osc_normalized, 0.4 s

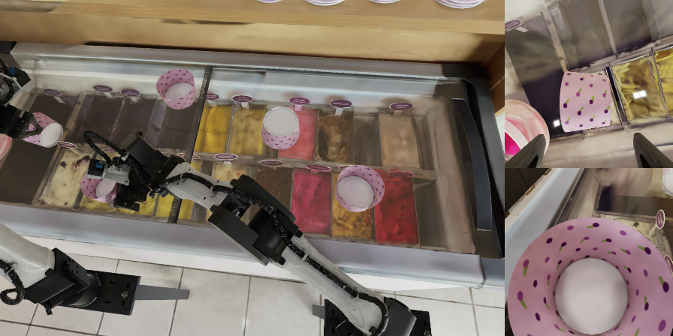R 245 331 31, -15 84 -52, 99 16 -1, 94. L 359 565 132, 29 6 -96, -30 -94 -15, 83. Camera 28 -88 730, 40 9 -91, 11 -99 -5

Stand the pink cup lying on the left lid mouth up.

[0.025, -0.228, 0.124, -0.031, -0.017, -0.007, -0.99, 0.000, 0.000, 0.000, 0.000, 0.000, 0.000, -0.77]
